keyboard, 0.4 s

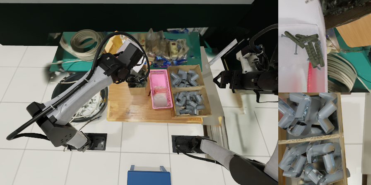R 361 409 207, 0 88 47, 100 1 -3, 92. L -86 499 328, -11 80 60, -55 45 -70, 3. Camera 724, -1 94 35, 100 1 0

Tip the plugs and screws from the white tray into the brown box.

L> d11 f12 w10 i7 e1 j11 x1
